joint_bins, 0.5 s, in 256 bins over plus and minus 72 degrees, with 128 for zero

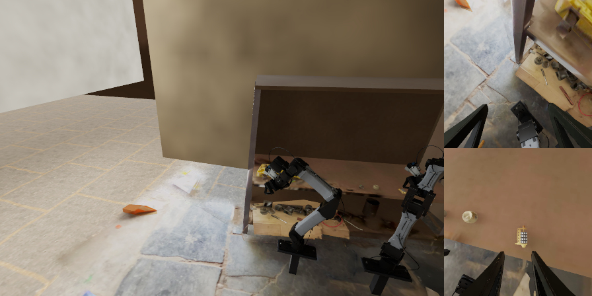R joints -36 101 123 -90 -30 -49, 340 -364 499, 55 21 -81, 33 -94 -2, 43. L joints 72 62 92 -91 10 20, 90 393 496, 32 39 -86, 76 -65 -2, 92. Camera -971 384 1232, 87 25 -42, 28 -96 0

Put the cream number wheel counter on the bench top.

127 128 128 127 127 127 120 128 128 128 128 128 128 255
